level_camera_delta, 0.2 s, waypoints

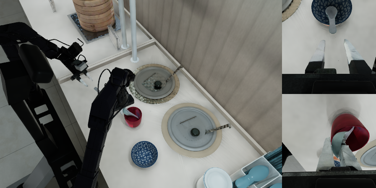R -87 818 468, 3 100 -8, 88 1 47, 11. L -282 815 645, 64 62 -46, -58 0 -81, 35. Camera 920, 0 82 57, 100 1 0

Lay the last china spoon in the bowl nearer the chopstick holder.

R498473492500501500489 L509487509493508493507
